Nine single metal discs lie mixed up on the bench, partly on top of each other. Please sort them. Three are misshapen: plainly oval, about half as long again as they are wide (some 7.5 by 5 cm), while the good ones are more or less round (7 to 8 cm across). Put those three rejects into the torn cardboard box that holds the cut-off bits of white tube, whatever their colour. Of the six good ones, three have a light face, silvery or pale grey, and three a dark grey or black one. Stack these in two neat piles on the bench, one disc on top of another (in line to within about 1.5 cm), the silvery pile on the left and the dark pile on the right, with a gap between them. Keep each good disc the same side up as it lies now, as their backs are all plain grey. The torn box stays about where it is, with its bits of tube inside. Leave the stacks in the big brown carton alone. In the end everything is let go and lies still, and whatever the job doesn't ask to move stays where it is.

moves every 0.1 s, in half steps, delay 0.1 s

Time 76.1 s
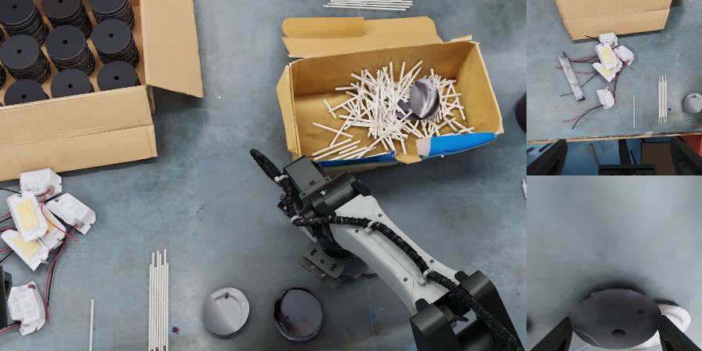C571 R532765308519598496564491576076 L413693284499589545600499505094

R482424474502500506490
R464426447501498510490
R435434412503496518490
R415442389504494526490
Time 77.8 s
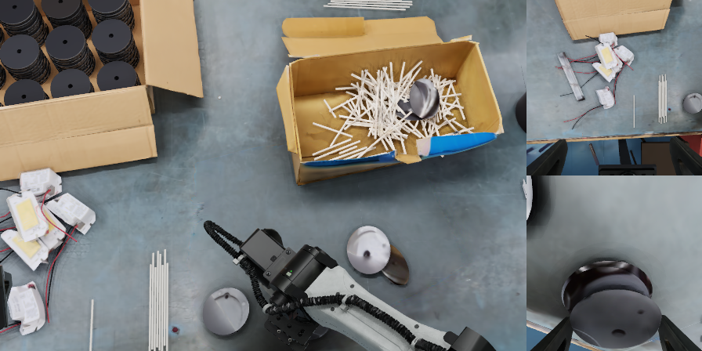C571 R517763284509600498561496579076 L413693284499589545600499505094

R474494504503500516490
R474494504503500516490
R474494504503500514490
R474494504503500514490
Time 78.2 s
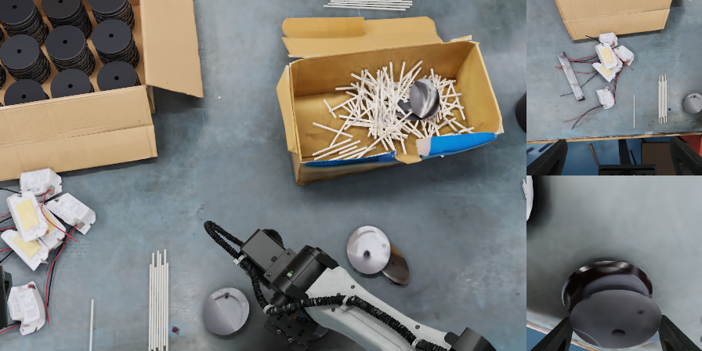C571 R517763284508600499561496579076 L413693284499589545600499505094

R474494504503500514490
R476494504503500514490
R482494503501500510490
R492494501
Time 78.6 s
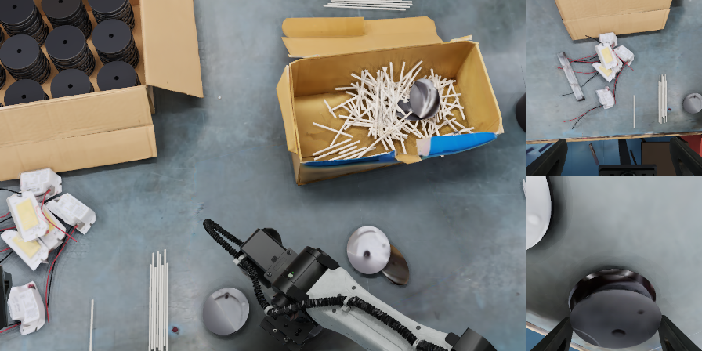C571 R514764285503600499561499579076 L413693284499589545600499505094

R494494502
R498494502
R500494502
R500494500
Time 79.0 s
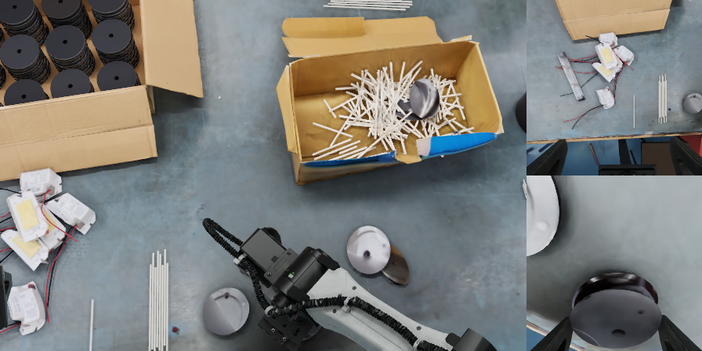C571 R513764285501600499562500579076 L413693284499589545600499505094

R500494500
R502494500
R502494500
R504494500
R504494500
R504496500
R504496500
R504496500500500498518
